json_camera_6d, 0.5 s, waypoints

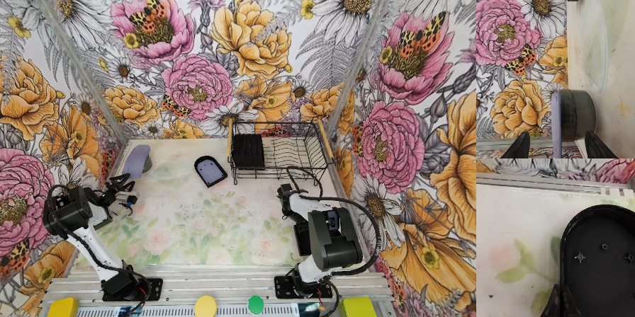R 309 275 872, 66 49 57, 5 73 -68, 4. L -498 96 970, 48 -63 61, 2 70 71, 55. Camera 890, -1 -64 -77
{"right": {"position": [0.309, 0.275, 0.872], "rotation": [0.752, -0.477, -0.455, 0.051, 0.730, -0.681], "gripper": 0.004}, "left": {"position": [-0.498, 0.096, 0.970], "rotation": [0.876, 0.333, -0.348, 0.016, 0.702, 0.712], "gripper": 0.055}}

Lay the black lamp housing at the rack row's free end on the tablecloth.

{"right": {"position": [0.310, 0.278, 0.869], "rotation": [0.744, -0.497, -0.447, 0.050, 0.708, -0.704], "gripper": 0.000}, "left": {"position": [-0.501, 0.093, 0.966], "rotation": [0.883, 0.332, -0.333, 0.009, 0.696, 0.718], "gripper": 0.056}}
